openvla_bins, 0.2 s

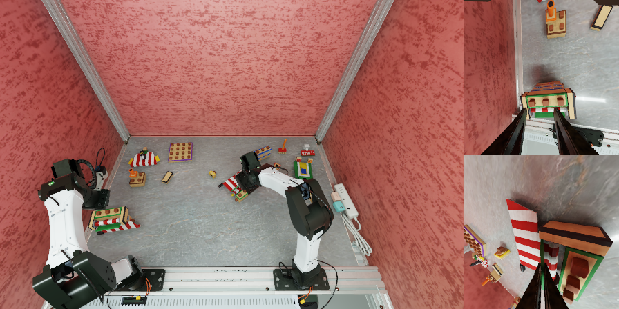R 41 143 979, -32 31 90, 58 81 -7, 4. L -483 176 753, -18 37 91, 98 9 16, 41. Camera 893, 1 -63 -77

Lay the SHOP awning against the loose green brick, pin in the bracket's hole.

127 127 128 129 127 129 0 128 128 128 128 128 128 109
